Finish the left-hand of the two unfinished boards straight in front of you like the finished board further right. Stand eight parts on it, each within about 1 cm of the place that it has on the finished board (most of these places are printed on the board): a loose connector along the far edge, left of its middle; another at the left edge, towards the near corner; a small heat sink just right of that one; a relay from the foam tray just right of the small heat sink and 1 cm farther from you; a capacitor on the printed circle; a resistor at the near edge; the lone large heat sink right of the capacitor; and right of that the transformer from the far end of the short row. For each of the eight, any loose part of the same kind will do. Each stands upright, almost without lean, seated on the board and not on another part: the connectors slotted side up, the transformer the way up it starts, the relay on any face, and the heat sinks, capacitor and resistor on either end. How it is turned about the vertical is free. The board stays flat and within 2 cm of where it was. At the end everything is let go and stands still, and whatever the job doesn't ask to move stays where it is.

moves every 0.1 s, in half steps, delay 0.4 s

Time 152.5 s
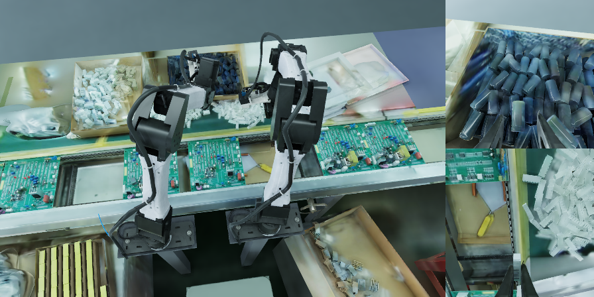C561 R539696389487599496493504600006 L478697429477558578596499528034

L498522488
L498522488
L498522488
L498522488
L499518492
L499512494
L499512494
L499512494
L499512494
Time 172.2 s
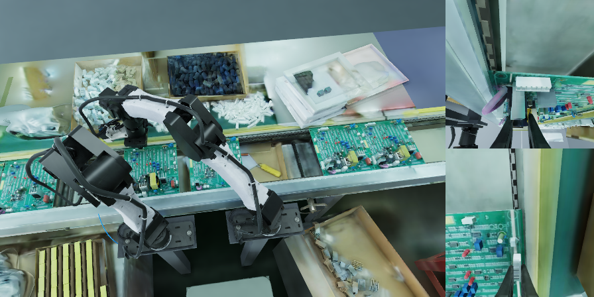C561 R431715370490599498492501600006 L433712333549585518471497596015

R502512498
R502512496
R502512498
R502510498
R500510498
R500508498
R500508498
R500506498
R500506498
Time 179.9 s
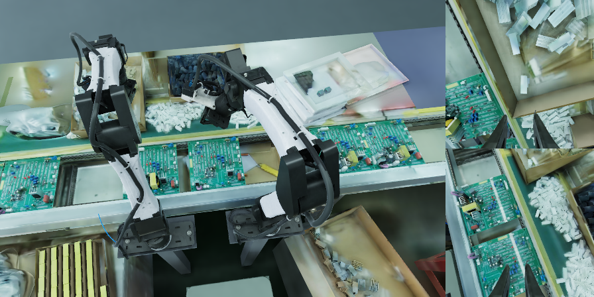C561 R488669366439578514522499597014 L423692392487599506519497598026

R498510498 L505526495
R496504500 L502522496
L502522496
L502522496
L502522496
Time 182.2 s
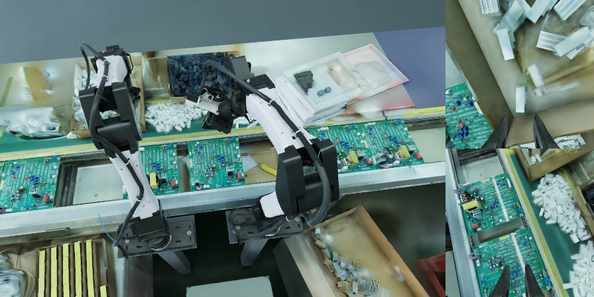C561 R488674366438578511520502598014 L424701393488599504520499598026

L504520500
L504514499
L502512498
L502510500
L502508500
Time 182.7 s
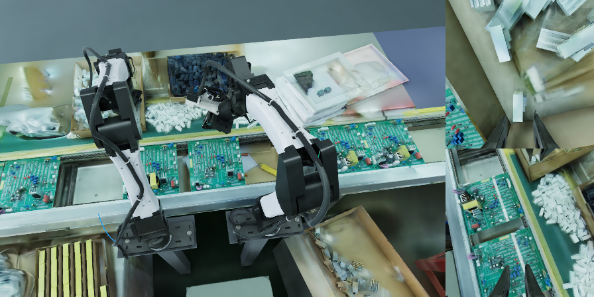C561 R488674366438578511520502598014 L425705393488599504520499598026

L502506498
L502504500
hold
hold
hold
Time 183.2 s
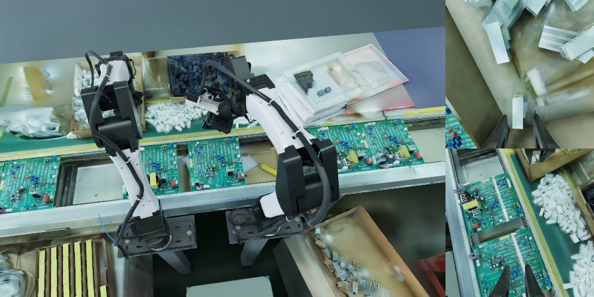C561 R488674366438578511520502598014 L425707393488599503520499598026

hold
L502500500500502500482
L500500500500502500482
L500500500500502500492
L500500500500500500494
L500498500500500500494
L500500500500500500494
L499468508506500501490
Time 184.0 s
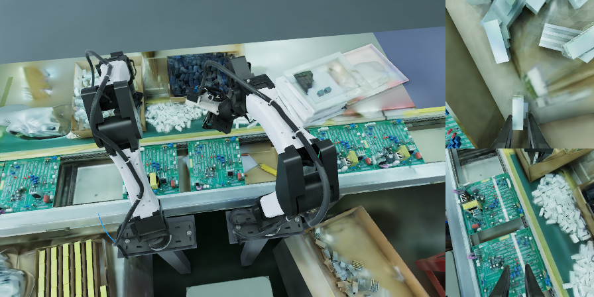C561 R488674366438578511520502598014 L425707393488599503520499598015

L496436514512502503490
L496420514512502503490
L494406517514502504490
L497384512516500504490
L499366506516500504490
L497384496524520515490
L493414489533540524490
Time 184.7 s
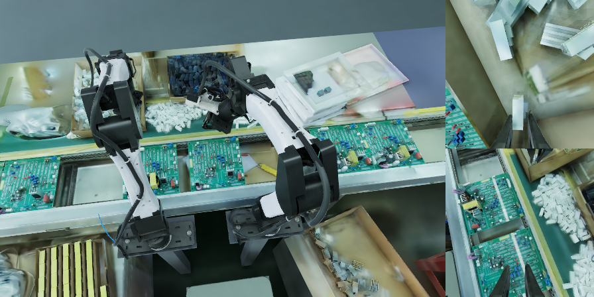C561 R488674366438578511520502598014 L425704392489599502520501598015

L504440470535560527490
L512454455533572528490
L508458451532576530490
L505458446532578532490
L508458449532578532490
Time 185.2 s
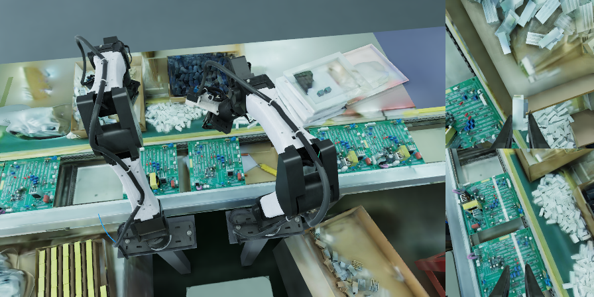C561 R488674366438578511520502598014 L426690392485598515529490595015

L510462449532580534490
L512464451532580534490
L518466454532582534490
R492488503496502501500 L522466456534584534490
R481476506492504503500 L525466459536586535490
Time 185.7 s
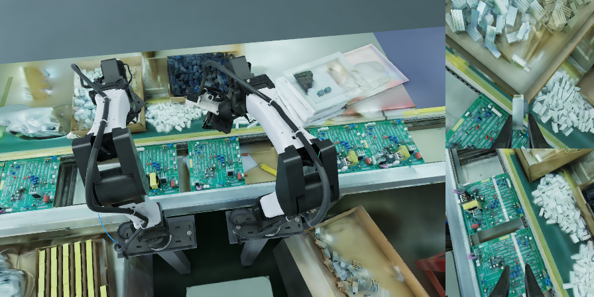C561 R488674366438578511520502598014 L429686383482587546570478568015

R457472509481506506500 L529464461540588535490
R432466510473506509500 L535462464542590535490
R403470506456508513510 L541462463542590533490
R383468501442512515510 L545462461544590534490
R373466500437514516517 L538454470546586534490
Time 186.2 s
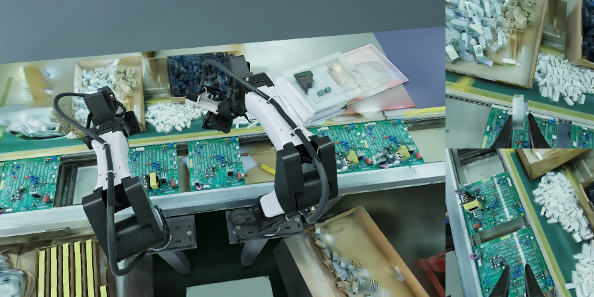C561 R487674366438578509521505598014 L430682373493571570595483526015

R373462498435514518512 L529444481550582536490
R390464496439514517506 L524446489548576536490
R404466494441512517500 L517444492550568538490
R416472492452510516500 L513442494548558536490
R421476490462508515500 L509446493546550532490
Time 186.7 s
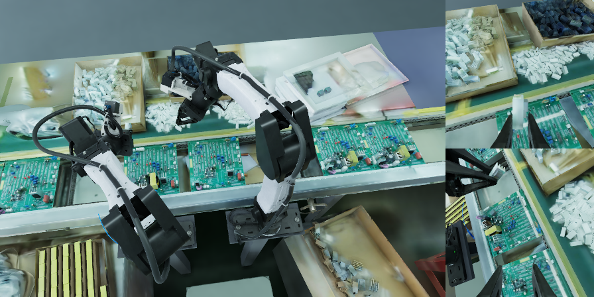C561 R467672369435575488524535591032 L434680364520557580598497478015

R436496480464506512500 L513472494537536525490
R449512471465506508500 L515496494530524518490
R465512473471502504500 L518502498521514509490
R475510475477500503500 L518506500514510500490
R482504482485498504500 L514494502510506497490
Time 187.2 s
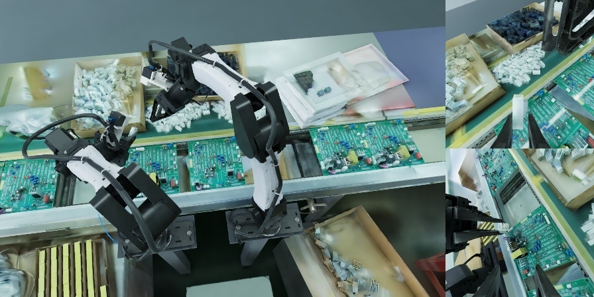C561 R450671369429564471526562574035 L437679359542548577584511447015

R488500484490498503500 L510488501508504497490
R490498487492498503500 L508484501510504499490
R491500489494498501500 L506484503510504499490
R491500489494498501500 L506484503510504499490
R491500489494498501500 L506484501508504499490
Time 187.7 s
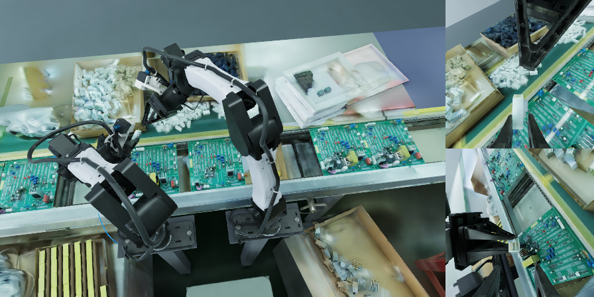C561 R445673367427559466526571565035 L439682359546545577579518442015

R491500489 L506484501508502501490
R491500489 L506484501510502501490
R491500489 L506484501508502501490
R491500489 L506484501508504499490
R493500491 L506482501508504501490
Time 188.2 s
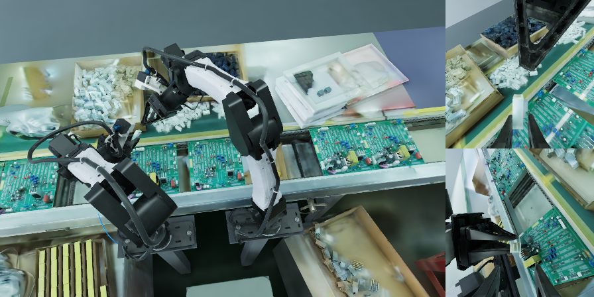C561 R445673366427558465526572564035 L439682359546544577579518442015

R497500496 L506482501508502499490
L506480501508502499490
L506482501508502499490
L506482501508502501490
L506482501508502501490
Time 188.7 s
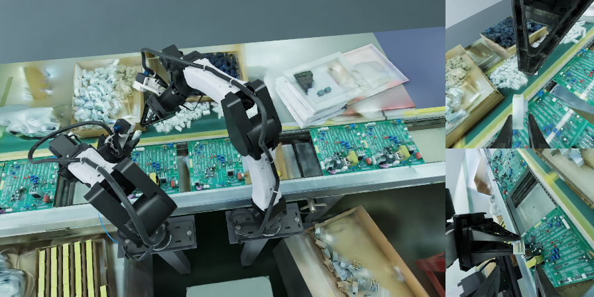C561 R444673365427557463525573563035 L439682359546544577579519442015

L506482501508504501490
L506482501508504501490
L506482501508502499490
L506480501508502501490
L506482501508502499490
L506482501508502501490
L506482501508502501490
L506482501508502501490
L506482501508504501490
L505466505514504502490
L505450507520506504490
L505458505516506504490
L503472504512504503490
L500482504508502503490
L498488504506502503490
L498492502504502502490
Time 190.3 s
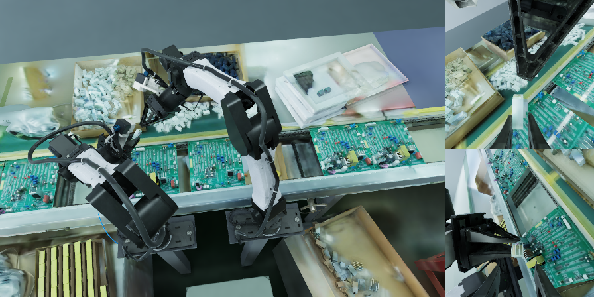C561 R444673365427557463525574563035 L440681359547542578579519442015

L498492502
L498492502
L498490502
L498490502
L498490502
L498490504
L498490504
L498490504
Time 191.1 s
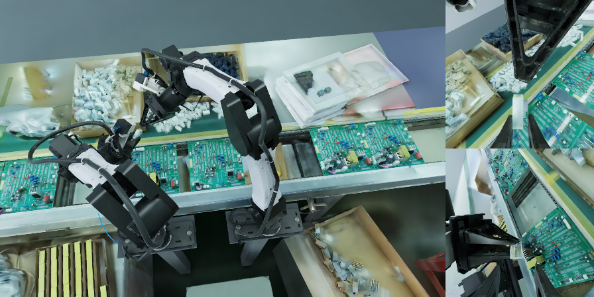C561 R444673365427557463525574563035 L440681359547542577578520441015

L498490504
L498490504
L498490504
L498490504
L500492502
L500496500
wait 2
R497496496504498502500
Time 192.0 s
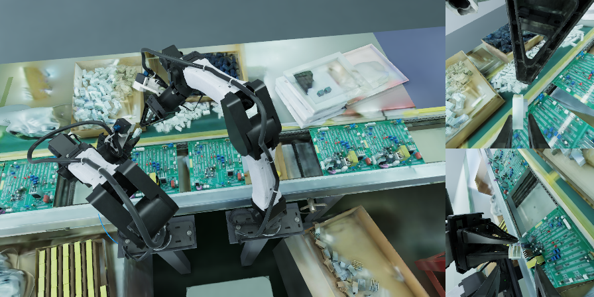C561 R444673365427557463525574563035 L440680359547542578578521441015

R493494491505496505500
R489492489507494507500
R491498489505496505500
R493502489506498503500
R493506491504498499500
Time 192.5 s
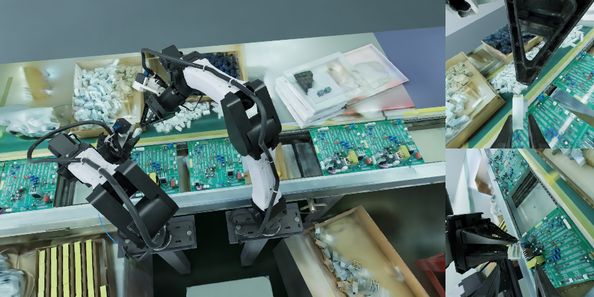C561 R444673365426557463525573563035 L440680359548541578578521441015

R493508491
R493510495504502497500
R493510495500502498500
R493512491496502498500
R495508491
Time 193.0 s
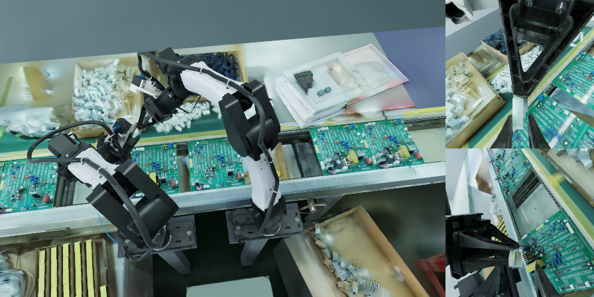C561 R442674364426556462522572565035 L440680359548541578578521441015

R497508494
R499506494
R500504498
R500504496
R500504498
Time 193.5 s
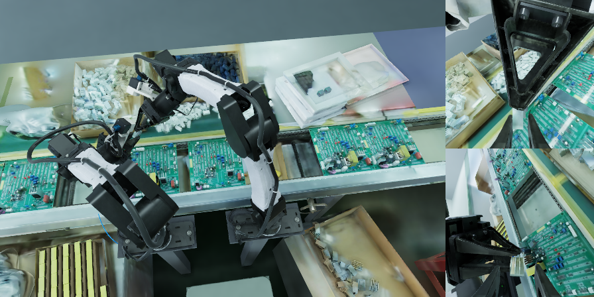C561 R440675363426556463522572566035 L440680359548541578578521441015

R500504498
R500504498
R500504498
R500504498
R500504496
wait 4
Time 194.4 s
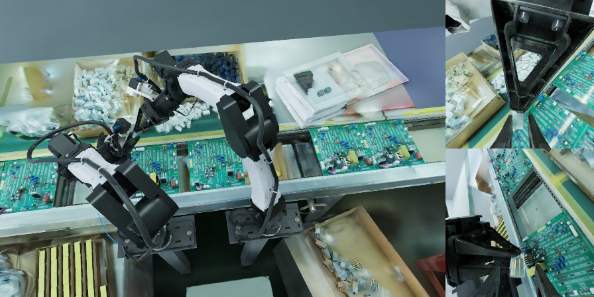C561 R440676362426556462522573565035 L440680359548541578578521441015

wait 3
R502496502
R502496502
R502496502
R502496502
R502496502
R502496500
R500496500
R500496500
R502496500500500502473
R500496500500500502473
R500496500500500502488
R502498502502500502494
R502498502502500502494
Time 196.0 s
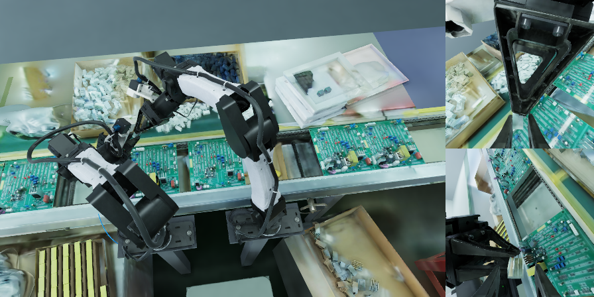C561 R440677362427557462523573565020 L440680359548541578578521441015

R502496502500500502494
L500500500500500500515
L500500500500500500515
R502496502 L500500500500500500512
hold
hold
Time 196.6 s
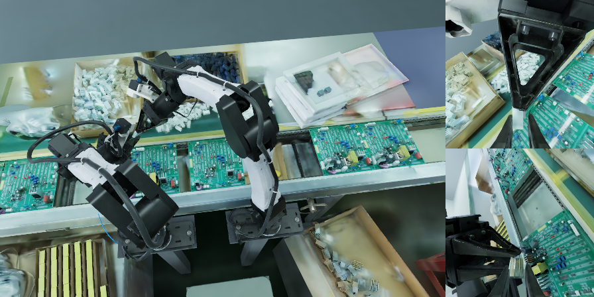C561 R440676362427556462523573565015 L440680359548541578578521441016

hold
L491488495502498502500
L479476491503496504500
R498494504508496499490 L467470474505498507500
R495490505516494498490 L463470459505498507500
R488498499525488495490 L447480455501494510500
R481504492531482492490 L433486455498490516500
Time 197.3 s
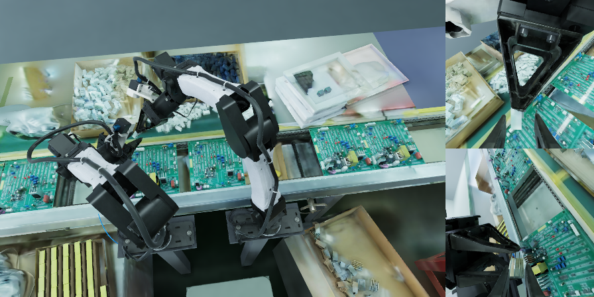C561 R440676362427556462523573565015 L440678358548541578578520441029

R473516472538470487490 L402486460490472515500
R468528466546462484490 L378486461483456510500
R465542461555456479490 L362482459474442499500
R463556459560452473490 L355482454470432484500
R463560459564450472490 L351482451469424476500
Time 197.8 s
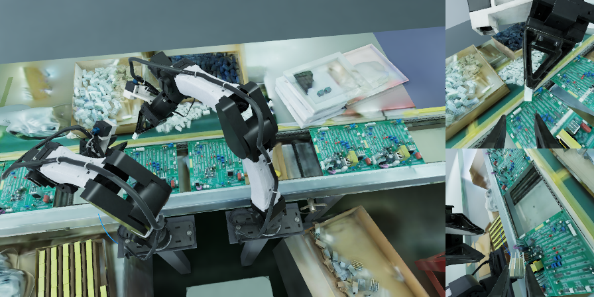C561 R439676360431562462520566572015 L431671350542542580584516448029

R464560463566448472490 L349484449468418470500
R469556470564452472490 L353486447470416468500
R473552476560456473490 L354488445470416466500
R477546489555462477490 L363498449470418468500
R482542498553466478490 L369502451469420472500
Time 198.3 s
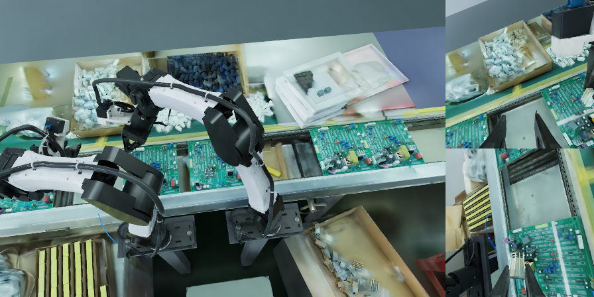C561 R432682347451581466500539592015 L402663343507552585597517482029

R483538508547472482490 L385510449469422472500
R480534512542476485490 L396512449471426474500
R491554507528486485490 L407512452474434481500
R500574498516494486490 L421510458478444483500
R503580488505498489490 L441506474488460486500
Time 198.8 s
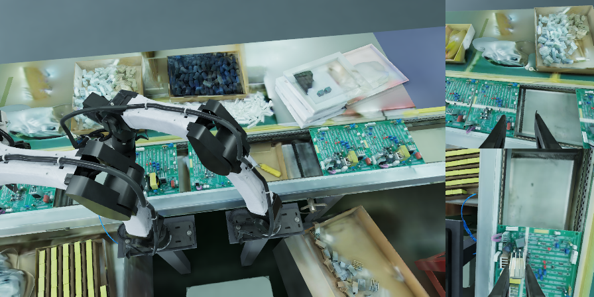C561 R427690339470594484476509597015 L375656337477566572596506526029

R507580479497498490490 L453504488496470487500
R502560482495500491490 L471516492498482488500
R500544484497500494490 L479528493500490488500
R498532488497500496490 L485530492497494492500
R500528488497500494490 L489524495497494494500
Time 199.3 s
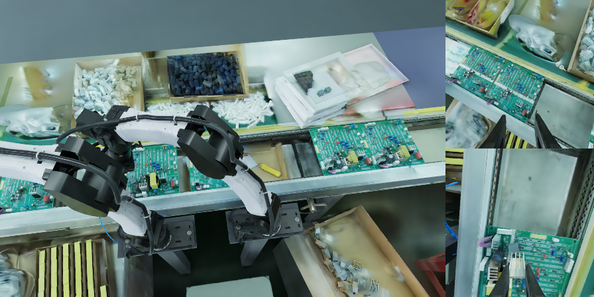C561 R425700338475597493467498595015 L359653331462575554583502556029

R501524488497500494490 L490518497497496496500
R501524488497500494490 L491516495499496496500
R500522488497500496490 L491516495497496496500
R500522488497500496490 L491516495497496496500
R501522488497500494490 L490516497497496496500
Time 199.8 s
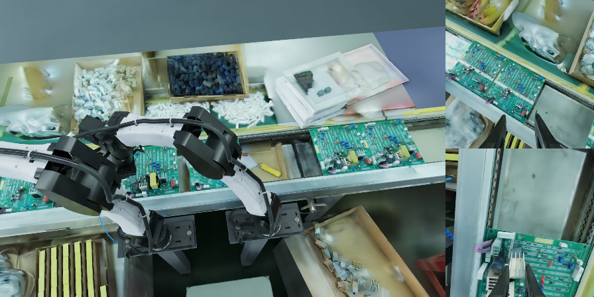C561 R425703337476597493467499594015 L357655331463576554582498558029

R501522490497500494490 L491516495499496496500
R501522490 L491518495499496496500
R500522488 L492518497497496496500
R499522490 L492518497497496496500
R499522490 L492516497499496496500
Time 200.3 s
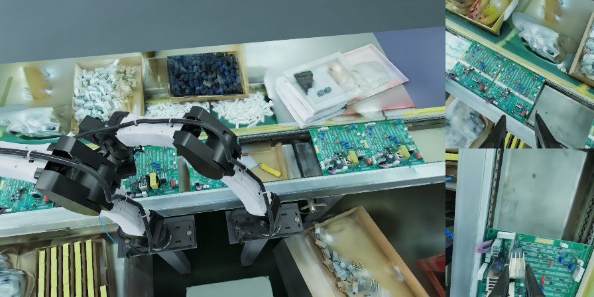C561 R425703337476597493467499594015 L357655331463576554582498558029

R499520490 L491518495497496496500
R499520490 L493518495497496496500
R499518490 L493516495497496496500
R499518490 L491518495497496496500
R499518490 L491516495499496496500
R499518490 L491516495498496498500
R499518490 L492516497
R499514492 L492516497499496496500
R499506496 L492518497497496496500
L492516497
R496498500 L493516495
R496498500 L491516495498496498500
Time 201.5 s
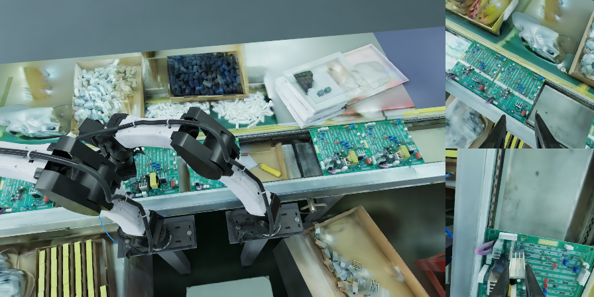C561 R425705336478597492467501594015 L357655331463576554582498558029

R496498500 L491516495498496498500
R496500500 L493518495497496496500
R496502501 L492518497497496496500
R496508500 L492516497
R496512500 L491516495498496498500
R496512500 L491516495498496498500
R498512498 L491516495497496496500
R500512498 L492518497497496496500
R502510498 L490516497
R502508498 L491516495498496498500
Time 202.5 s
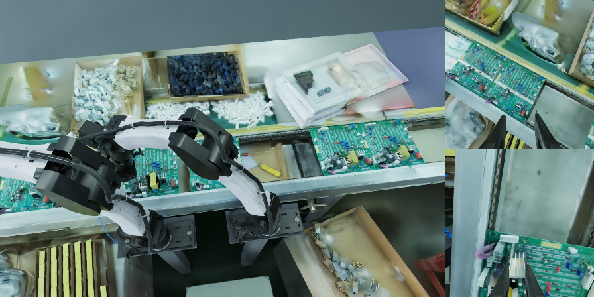C561 R425707336478597492467501594015 L357655331463576554582498558029

R502508498 L491516495498496498500
R502508498 L493518495497496496500
R502508498 L492518497497496496500
R502508498 L492518497499496496500
R502508498 L491516495496496498500
R502506498 L491518495496496498500
L491516495
L491518495499496496500
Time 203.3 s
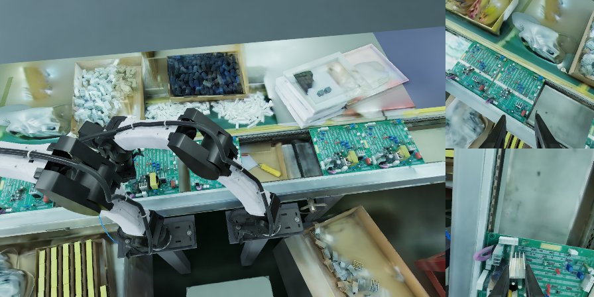C561 R425707336478597491467501594015 L357655331463576554582498558029

L491516495499496496500
L492518497499496496500
L492516497499496496500
L492518497497496496500
L492518497
L493516495
L491516495496496498500
L491516495
L491518495497496496500
L491518495499496496500
L491516495498496498500
L493516495499496496500
L492518497497496496500
L492516497499496496500
R500504500 L492516497499496496500
R500508500 L493516495496496498500
R500510500 L492516497
R500512500 L493516495
R500508500 L491518495499496496500
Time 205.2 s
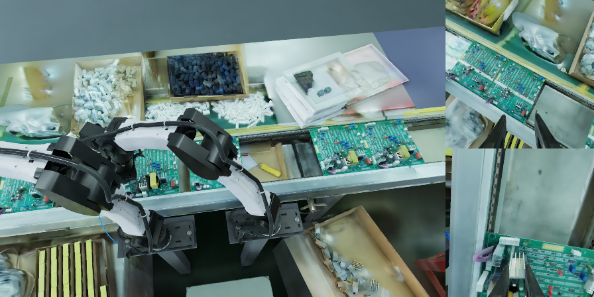C561 R425708336478597491467501594015 L357655331463576554582498558029

L491518495499496496500
L493518495497496496500
L492518497
L492516497
L491516495499496496500
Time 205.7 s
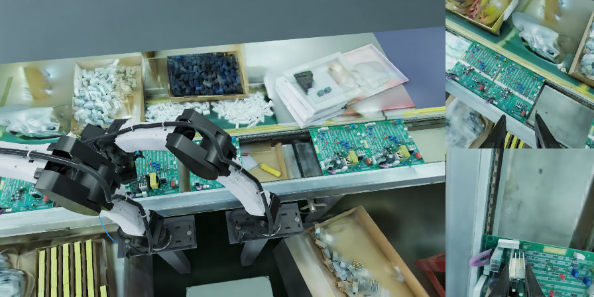C561 R425710336479597491467501594015 L357655331463576554582498558029

L491516495498496498500
L493516495498496498500
L492518497497496496500
L492518497497496496500
L492518497499496496500
L491516495498496498500
L493518495497496496500
L493518495497496496500
L493516495
L493516495498496498500
L493516495498496498500
L492518497497496496500
L492518497497496496500
L493518495497496496500
L491516495496496498500
L491518495496496498500
L493518495499496496500
L491518495497496496500
L493518495497496496500
R500502500 L493516495499496496500
R500504500 L491516495499496496500
R502510500 L492518497497496496500
R502512500 L492516497497496496500
R502514498 L492516497499496496500
R502512500 L491516495498496498500
R504512499 L491518495497496496500
R504510499 L493518495497496496500
R502508500 L492516497
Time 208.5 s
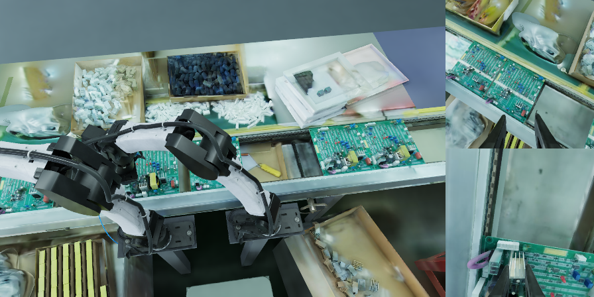C561 R425711336478597492467501594015 L357655331463576554582498558029

R502506500 L493516495499496496500
R502506500 L491516495498496498500
R502506500 L493518495497496496500
R502506500 L492518497497496496500
R502506500 L492516497
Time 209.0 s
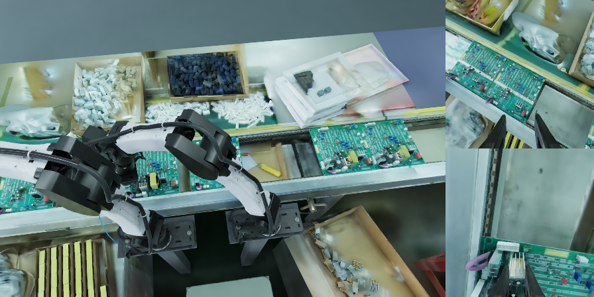C561 R425712336478597492467501594015 L357655331463576554582498558029

R502506500 L493518495499496496500
R502506500 L491516495496496498500
R502506500 L493518495496496498500
R502504500 L493518495497496496500
L491518495497496496500
L491516495499496496500
L491516495498496498500
L493516495499496496500
L492518497497496496500
L492518497497496496500
L492518497497496496500
L491516495496496498500
L491518495496496498500
L493516493
L493514493
L493514495
L493514495
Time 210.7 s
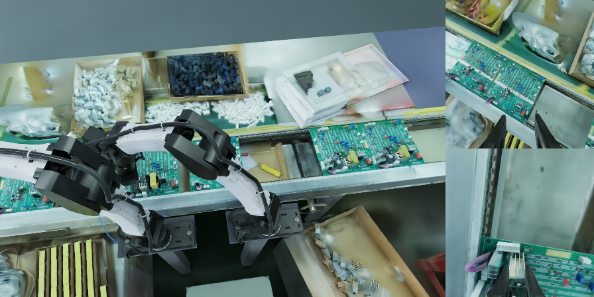C561 R425713335479597491467501594015 L357655331464576554582498558029

R500500500500500500514 L493514495
R500500500500500500507 L493514493
L493514493
L493514493
L493514495
L493514495
L493514495
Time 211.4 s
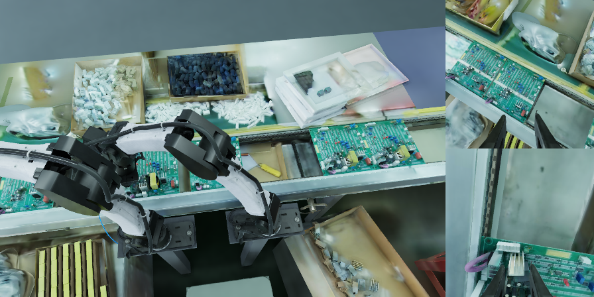C561 R425713335479597491467501594022 L357655331464576554581498558029

R492464503503500506500 L493514495
R483430506504500513500 L493514495
R483414506504500513500 L497512496
R479396507506500515500 L497510496
R486372514506504519500 L497510496
R498356520506508519500 L499510496
R527376524503520523500 L498510498
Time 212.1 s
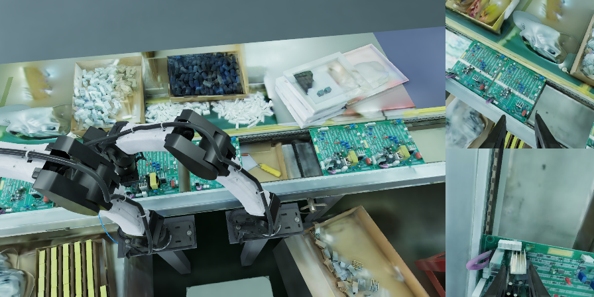C561 R426712335480598491467502594022 L357656331463576553581498559029

R553402525501530524500 L498510498
R575430526498534520500 L498510498
R578446524496532516500 L499510496
R560454520498528514500 L499510496
R548454516498522514500 L498510498
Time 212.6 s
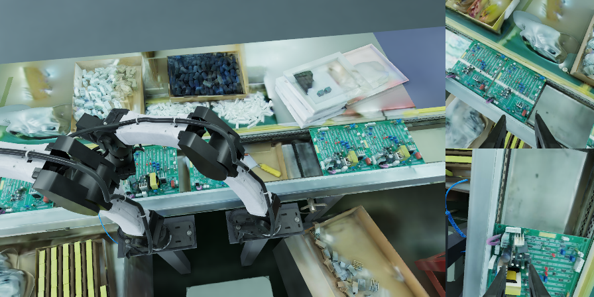C561 R428697336475597492470500595022 L357656331463576553581498559029

R535472508497514508500 L498510498
R528490503496508500500 L498510498
R516492502 L498510498
R512488503 L500508498
R509486505 L500508498
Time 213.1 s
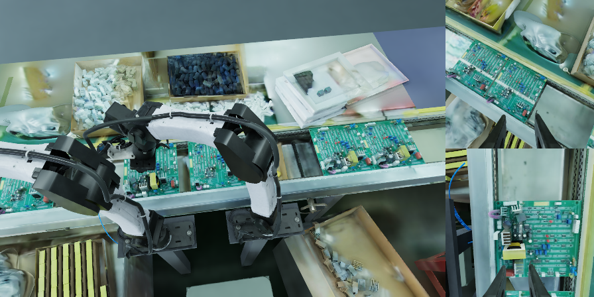C561 R442691339468595495487501599022 L356656331463577553581499559029

R507486505 L500506498
R507484507 L502506498
R507484507 L502506498
R507484507 L502506500
R507484507 L502506500
R507484507 L502506498
R503484506 L502506498
R501484504 L502506498
R500486502 L502506500
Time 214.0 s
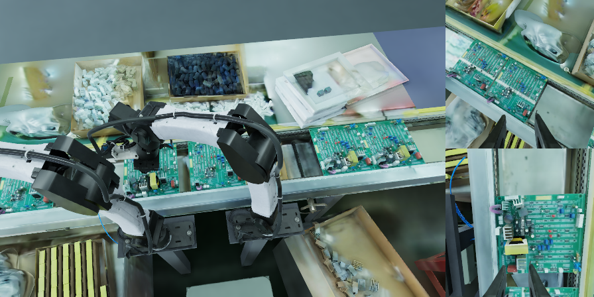C561 R443692338470595493487503599022 L356656330463577552581499559029

R500488502 L502506500
R500488502 L502506498
R500488502 L502506498
R500490502 L502506498
R500494500 L502506500
L502506500
L502506500
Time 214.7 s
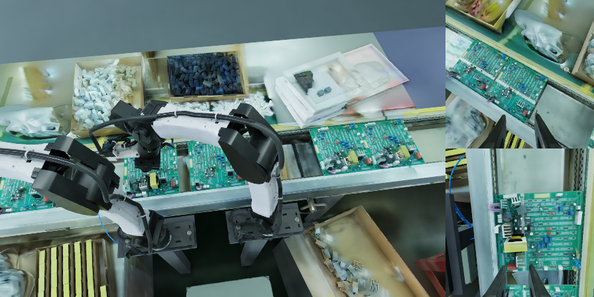C561 R444691339470595494489503599022 L356656330463577552581499559029

L502506498
L502506498
L502506500
L502504500
L502504498
L502504498
L502504500
L502504500
L502504500
L502504500
L502504500
L502504498
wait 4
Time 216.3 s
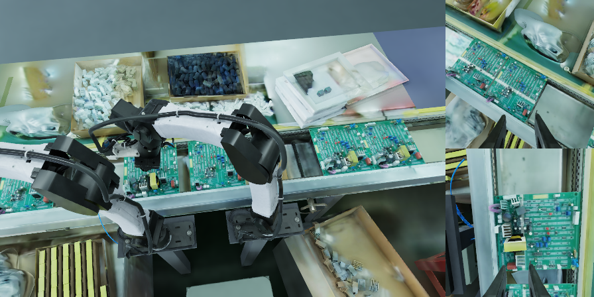C561 R444690339469595494489502599022 L356657330463577552581498559029

done
